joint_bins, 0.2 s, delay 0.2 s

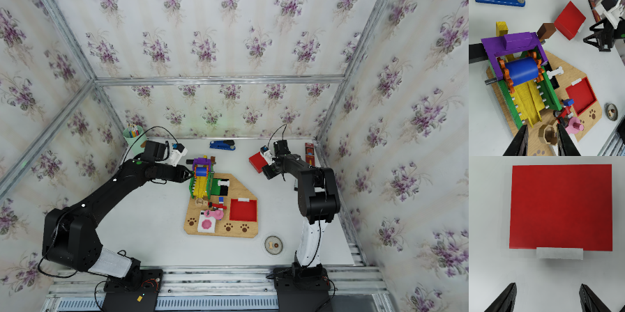R joints 5 115 76 -23 -5 -26, 470 -247 61, 47 13 -87, 50 -85 14, 63. L joints -16 87 68 -35 28 -5, 351 125 196, 37 -59 -72, -43 -79 43, 29. Camera -127 -60 887, 64 -1 -77, -1 -100 0

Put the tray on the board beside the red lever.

128 129 130 126 129 129 180 128 128 128 128 128 128 86
